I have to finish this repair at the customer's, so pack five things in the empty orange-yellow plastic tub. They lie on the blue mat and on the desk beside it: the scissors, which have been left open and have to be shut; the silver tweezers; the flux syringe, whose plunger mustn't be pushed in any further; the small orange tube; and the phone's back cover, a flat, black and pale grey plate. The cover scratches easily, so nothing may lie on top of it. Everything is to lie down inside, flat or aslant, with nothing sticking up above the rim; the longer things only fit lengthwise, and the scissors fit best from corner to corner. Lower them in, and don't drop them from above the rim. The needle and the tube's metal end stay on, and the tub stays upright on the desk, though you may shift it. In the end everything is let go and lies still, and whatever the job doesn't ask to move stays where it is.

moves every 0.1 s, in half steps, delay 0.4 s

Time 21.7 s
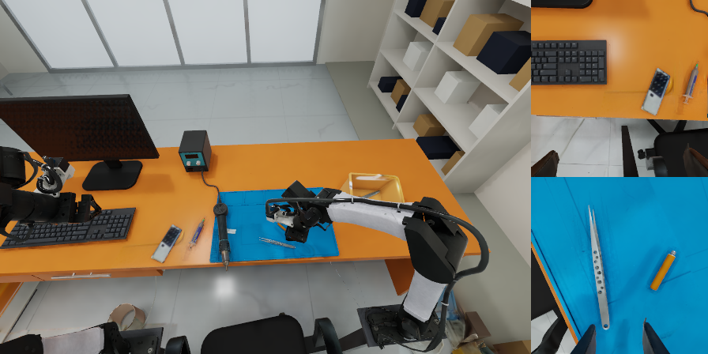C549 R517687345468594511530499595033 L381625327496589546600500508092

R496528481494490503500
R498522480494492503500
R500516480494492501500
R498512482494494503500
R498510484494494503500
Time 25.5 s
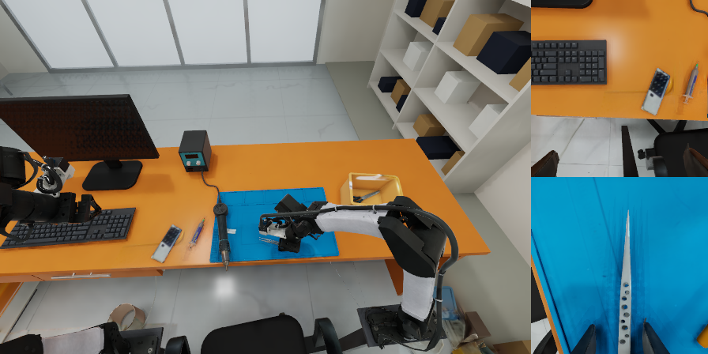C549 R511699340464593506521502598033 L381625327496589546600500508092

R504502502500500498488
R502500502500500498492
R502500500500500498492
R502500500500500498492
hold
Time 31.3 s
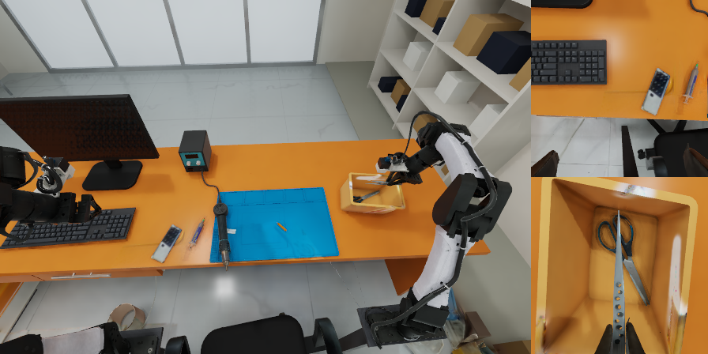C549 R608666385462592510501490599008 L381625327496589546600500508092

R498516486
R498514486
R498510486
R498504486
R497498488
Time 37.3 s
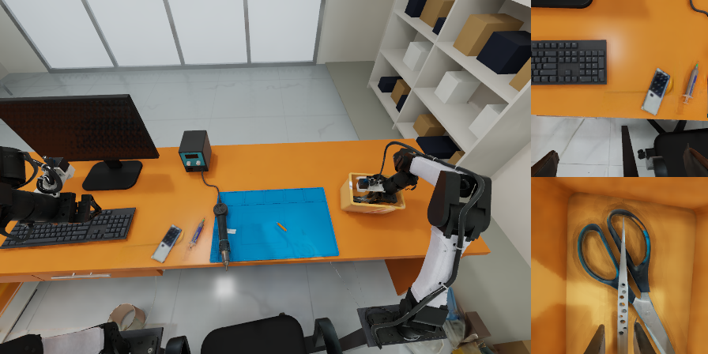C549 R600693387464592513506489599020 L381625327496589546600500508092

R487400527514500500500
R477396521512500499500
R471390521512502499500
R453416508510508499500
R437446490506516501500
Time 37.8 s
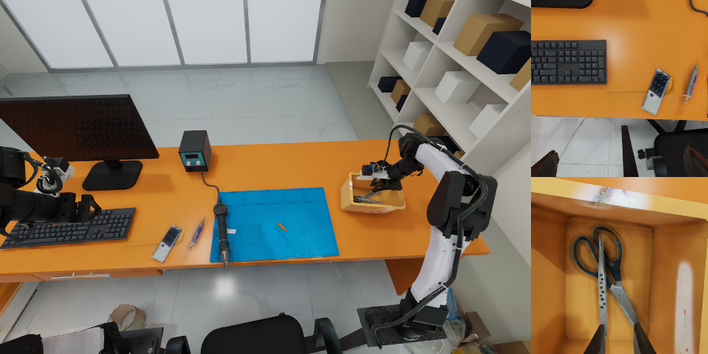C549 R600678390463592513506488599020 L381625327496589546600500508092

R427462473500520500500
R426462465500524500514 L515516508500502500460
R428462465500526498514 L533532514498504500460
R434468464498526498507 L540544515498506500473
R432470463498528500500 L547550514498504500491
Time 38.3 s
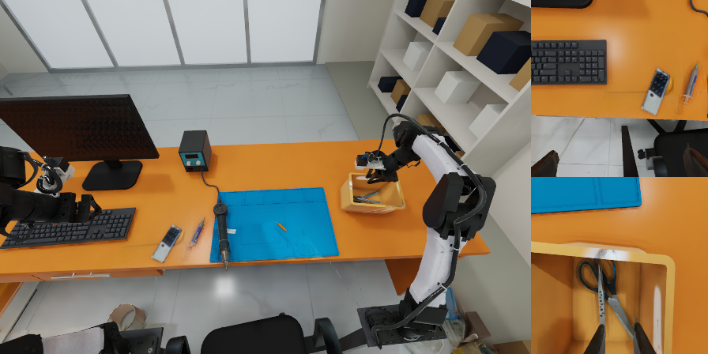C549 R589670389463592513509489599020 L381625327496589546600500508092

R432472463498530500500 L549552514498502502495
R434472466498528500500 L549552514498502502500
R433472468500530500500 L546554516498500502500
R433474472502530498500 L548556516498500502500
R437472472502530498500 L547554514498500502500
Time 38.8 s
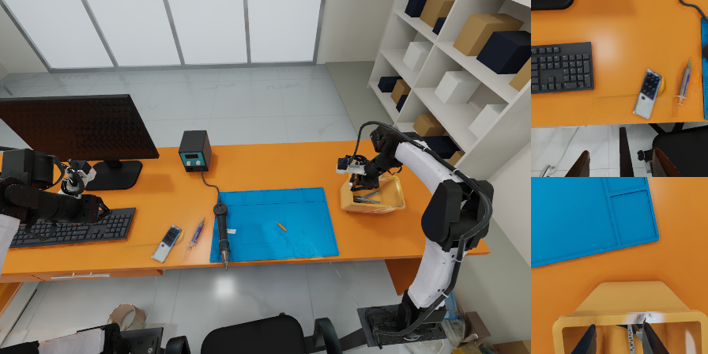C549 R572669382465593513520494598033 L390634332500589545600500500044

R435472472502530500500 L546556516496500501500
R435474474504532500500 L546558518496500501500
R437476474504530500500 L544560520494500501500
R437480474504530500500 L546566520494500503500
R436482476504530500500 L548568522494500503500
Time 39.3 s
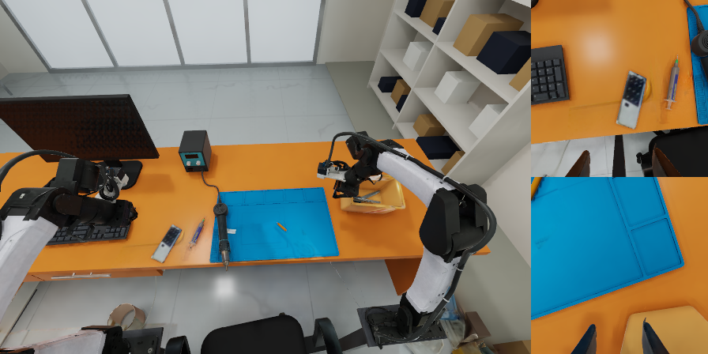C549 R556670375468594514532497595033 L402645337503589545600500494044

R440484477504530502500 L546566518494500503500
R440488479504530502500 L544568518494500503500
R440496479504532502500 L546568520494502503500
R442500481504530502500 L544566518494502503500
R442512479502530500500 L546568518493502505500
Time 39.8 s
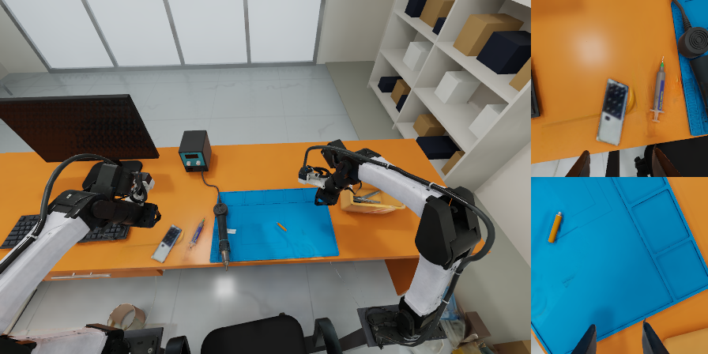C549 R540672369470594516544498590033 L413657342506590543599499488044

R442522481500532500500 L548568518495504505500
R444532481500530500500 L546568518495504505500
R448542481498530498500 L537576513493502505500
R454542484498530498500 L529576510494502503500
R457538489500528500500 L523574507493502505500
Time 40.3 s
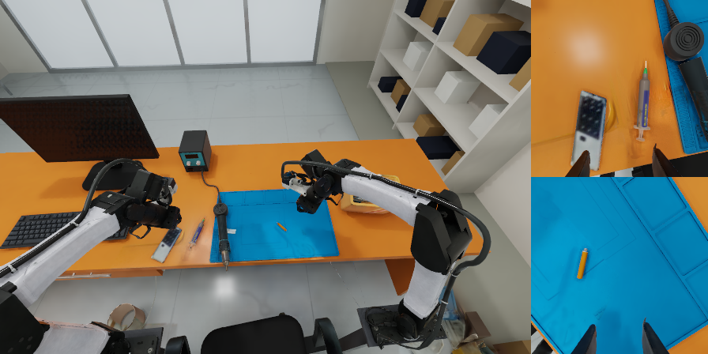C549 R525674363470593521556499583033 L425668348508590542598499483044

R470526494500524500500 L516558502495502505500
R486524498502520498500 L508550497
R495524505504516499500 L502546496
R499524506504512499500 L499544494
R501524504502508496500 L497542494496498503500
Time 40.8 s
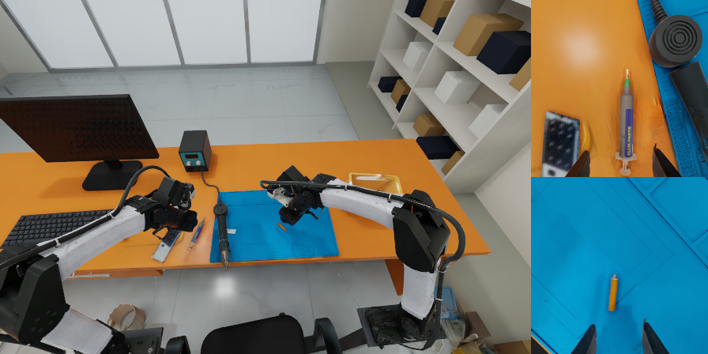C549 R515683359473594522565501576033 L432680351509591540598499479044

R500520504502506496500 L497536494
R498516504504506499500 L497534496
R498514504504506499500 L497534494
R500514504504504499500 L497534494496500503500
R500514504504504497500 L497532494
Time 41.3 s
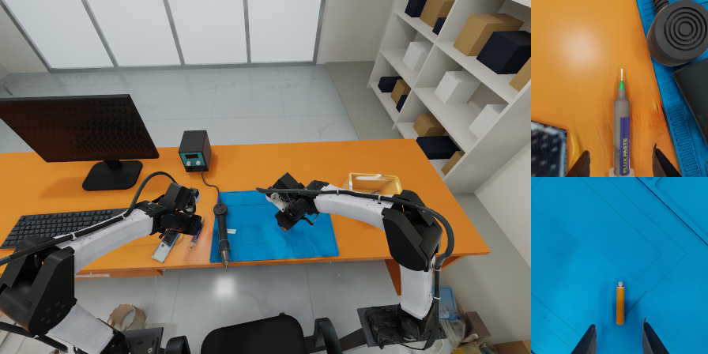C549 R513689358474594523570502571033 L433687352509591540597500478044

R501508504504504497500 L497526494
R501502504 L497520492
R501498506 L497516494
R501498506 L499514494
R501496506 L499514494
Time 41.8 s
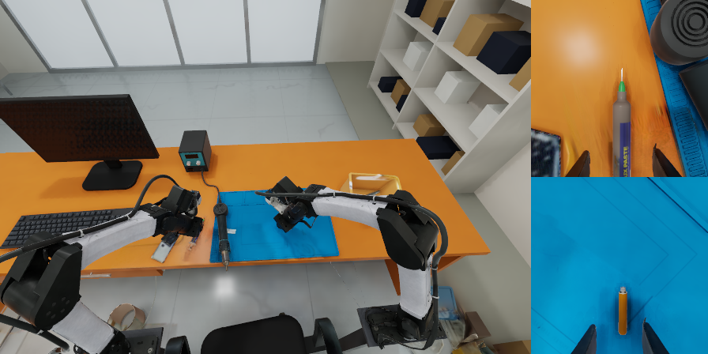C549 R512692358474594523571502570033 L434690352509592539597500478044

R501498506 L499514494
R501496504 L499512494
R500498504 L499508496
hold
hold
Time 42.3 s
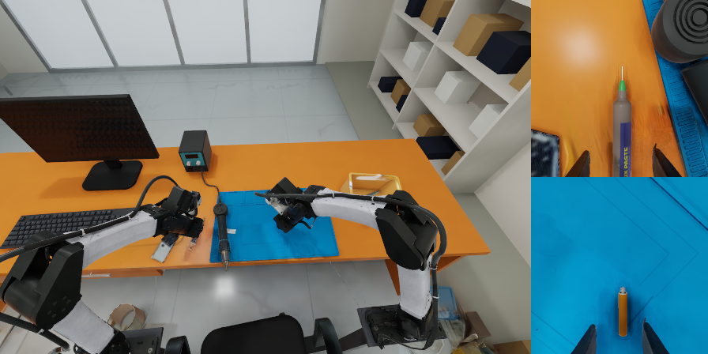C549 R512692358475594524572501569033 L433691351509592539597500478044

hold
hold
L500506498
L500512496
L500512496
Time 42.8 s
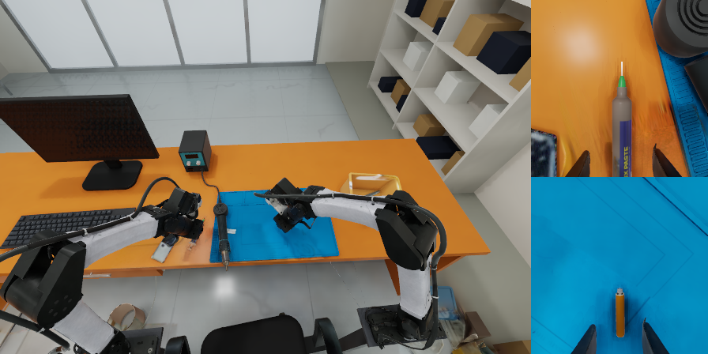C549 R512692358476594526572500569033 L433692351508592538597500477044

L499514496500498500500
L500514496
L500512496
L499512496498496500500
L498512498
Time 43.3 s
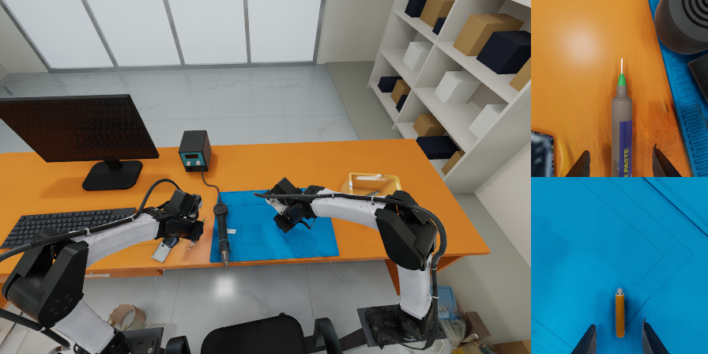C549 R512692358476594526572500569033 L433694350508592539597501477044

L500512498
L500514498
L500514498
L498512498
L498514498
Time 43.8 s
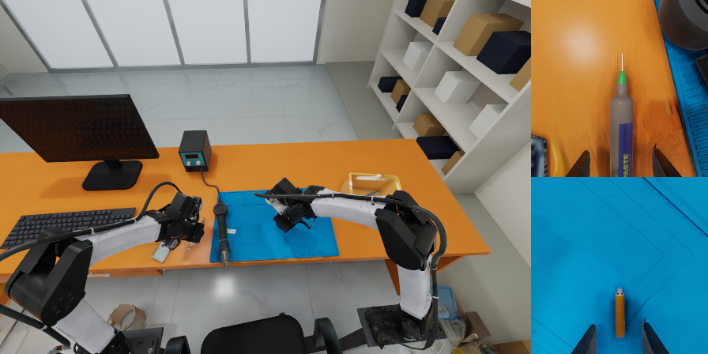C549 R512692358476594526572500569033 L433697350508592538598501479044

L500514500
L500512500
L500514500
L500500500
L500500500500500500500
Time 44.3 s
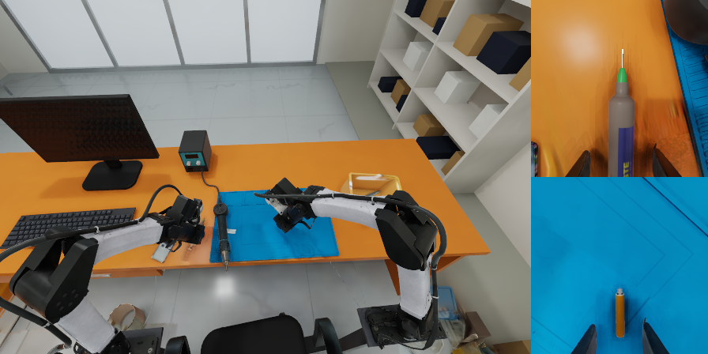C549 R512692358476594526572500569033 L433700350508592539598501479044

hold
hold
R500510500
R502520500
R504528499
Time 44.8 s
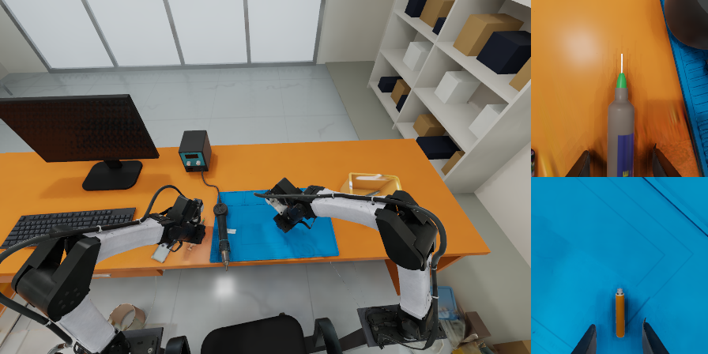C549 R512692358476594526572500569033 L434700351508591540598501479044

R511534493
R513530490495498495500
R513526492497498496500
R513526494
R513528494
R515530492495500495500
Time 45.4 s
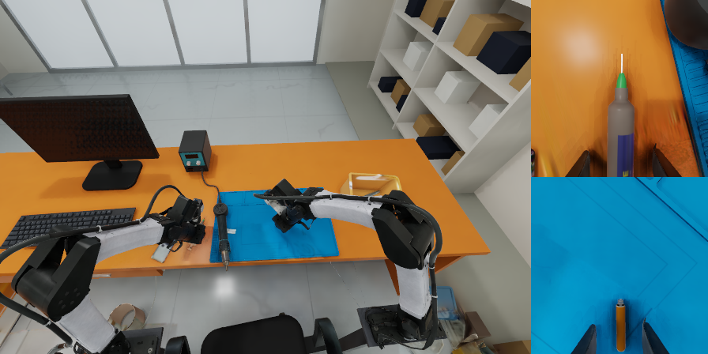C549 R511695359474593527572500569033 L434700351508591540598501479044

R513524492497500496500
R513518494
R513514494
R513514494
R513512494
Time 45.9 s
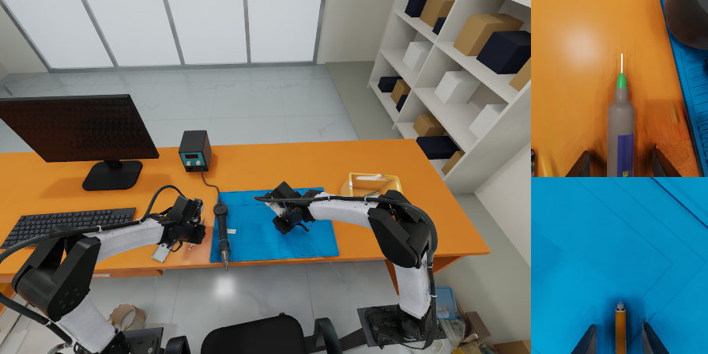C549 R511697359474593527572500569033 L434700351508591540598501479044

R513512494
R511510495
R506504497
R504502500498498500467 L500500500500500500460
R504502499498498500467 L500500500500500500460
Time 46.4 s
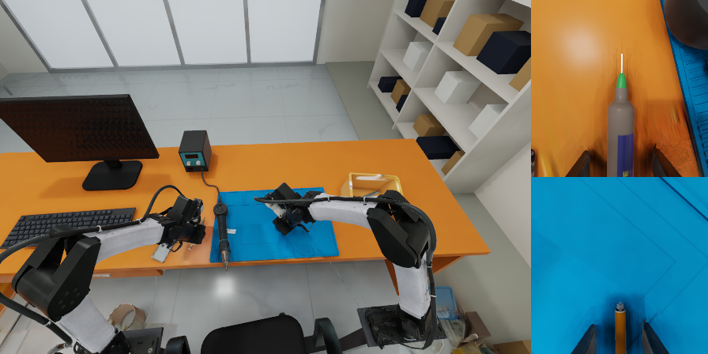C549 R512698359475593527572500569033 L434700351508591540598501479044

R504502500500500498489 L502500500500500498480
R504502499500500498493 L504500499500500498484
R504502500500500498493 L502500498500500498484
R504502500500500498493 L502500500500500498484
R504502500
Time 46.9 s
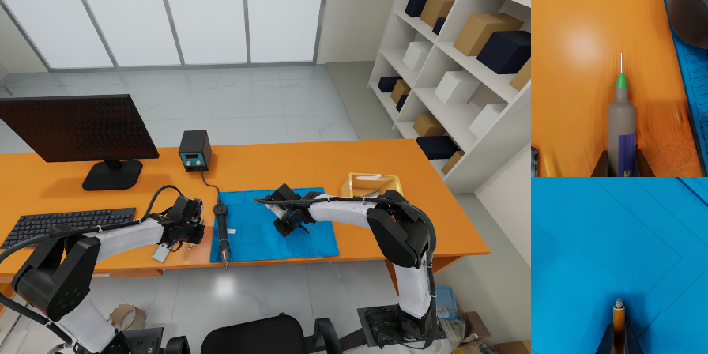C549 R512699358474593525572501569008 L433700351507591540598502479017

R504502500
R504502500
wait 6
R495470505504500502493 L505470507504502499490
R489438511507500507493 L508440515509500495490
R494392513509496505493 L508396513508502497490
R496350520511492505493 L513356522511504495490
R478356530516492514493 L519366539519504494490
R498354548522488519493 L536370539519518492490
R539370547519486512493 L540382517510532497490
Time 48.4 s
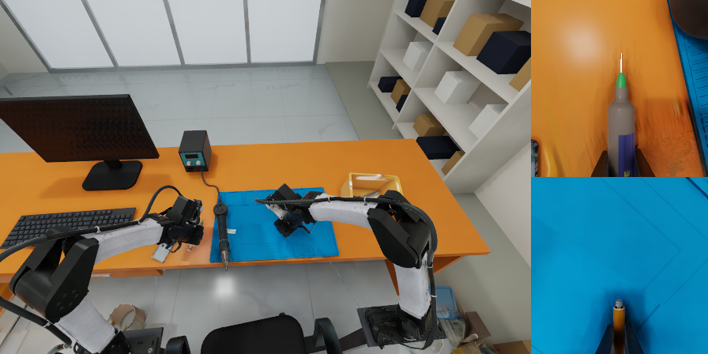C549 R515698355480596522572499570008 L432698347506593535598502479017

R561386548517486508493 L561394514508542497490
R556392549519482510493 L578404518515544496490
R545406540517482510493 L579422512513542496490
R550416534515480510493 L580446508510540499490
R552420533515480510493 L581462510508540499490
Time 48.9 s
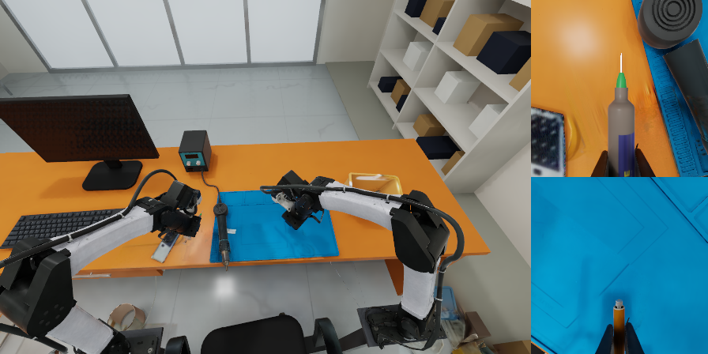C549 R524683359483596522567495574008 L437680348510594533595500470017

R549424530515480512493 L577476510508538499490
R551430526513480512493 L580478508506538499490
R557436525513480510493 L584476508508538499490
R554442523513480510493 L581476510508536499490
R556442523513480510493 L582478506508538499490
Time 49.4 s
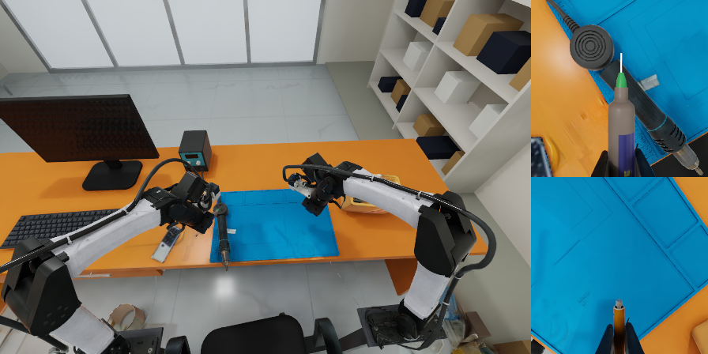C549 R537674365483595526561490578008 L450674347519593532587499450017

R558444523513478510493 L584480506508538499490
R554446523513480510493 L580478506508538497490
R555448525515480508493 L580486506506538497490
R557450525517478508493 L580492506506540497490
R555452525517480510493 L578498506506538497490
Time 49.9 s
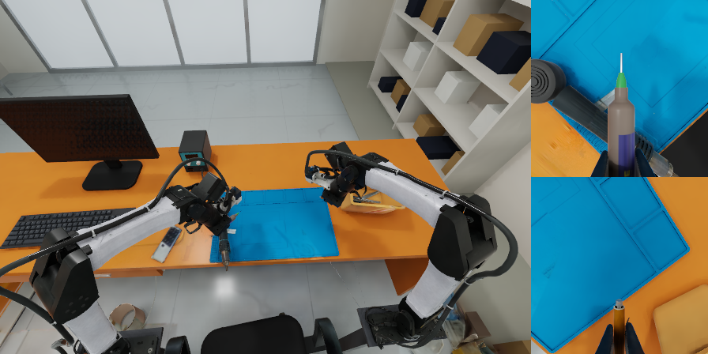C549 R554669370483595527554487583008 L466675346526593526572499431017

R559454525517478508493 L572510503506538497490
R559456525517478508493 L568520502508540497490
R553458525517478508493 L564522506508538497490
R555458527517478508493 L558528507508534497490
R557458529519476508493 L553530511509530495490
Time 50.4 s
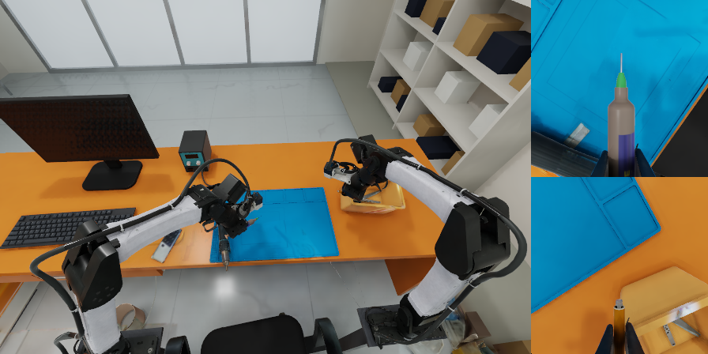C549 R569667375482594528547483586008 L480679344531593518556497417017

R554456535519478508493 L547528512509526495490
R556458539521478509493 L535510510509518495490
R557458545521478509493 L527490511509512495490
R555460545521478509493 L523478513509510493490
R557460547521478507493 L518478514509508495490
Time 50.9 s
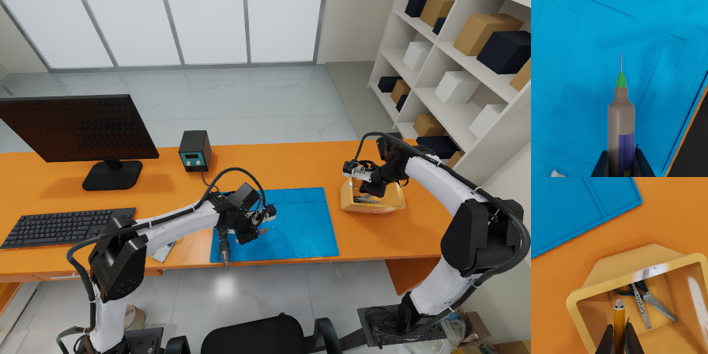C549 R584667378480594529540481589008 L487689343533593513542497409017

R558460550521478507493 L518478514509508495490
R556460549521480507493 L518478514507506495490
R553470547521480507493 L517480512507506495490
R543476542521482507493 L511488507504504497490
R536480539521484507493 L504498502
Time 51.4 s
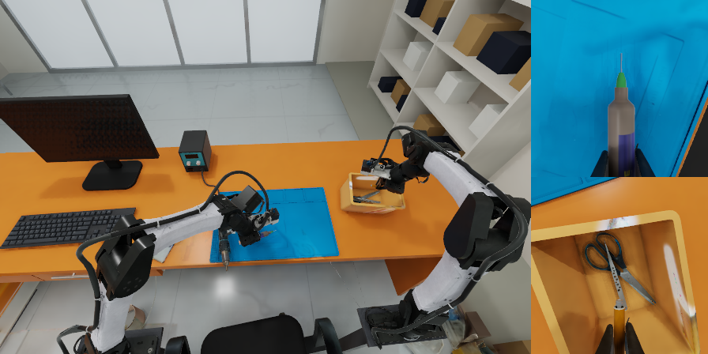C549 R600667382477593530532478592008 L489691343534593512538498407017

R526476537519486506493 L504498502
R512468536519490506493
R502462532519494506493
R498460530519496506493
R498460530517498506493
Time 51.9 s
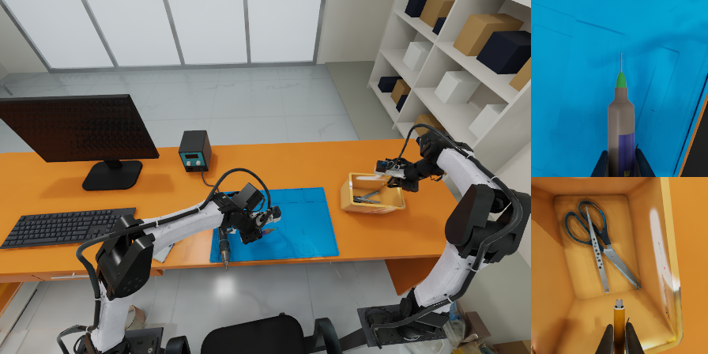C549 R611670385474592531525476594008 L491689345536592513535500406017

R499460528515498506493
R499460526515498508493
R497468522513500506493
R499482512507500505493
R497498508
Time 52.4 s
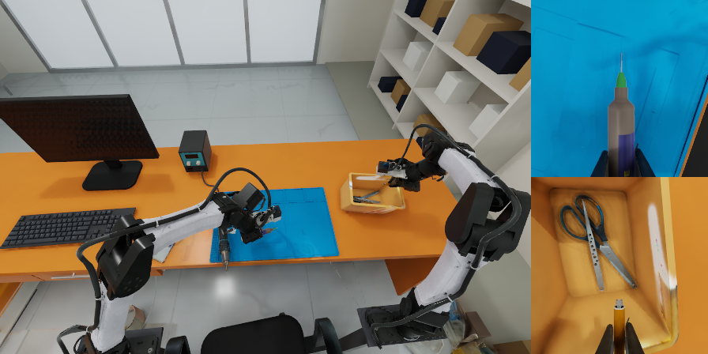C549 R611669387474591532522473594008 L491689345537592513535500406017

R500508504
R500518502
R501526494
R499534488
R498540484492500501493
